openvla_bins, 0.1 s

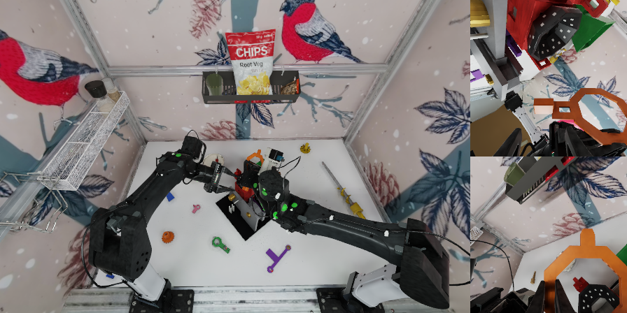R 46 24 669, -33 -60 73, 78 27 57, 11. L -8 93 686, 88 31 35, 31 -95 5, 43. Camera 798, -1 -65 -76

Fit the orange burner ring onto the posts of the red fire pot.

128 128 128 128 128 128 0 128 128 128 128 128 128 126
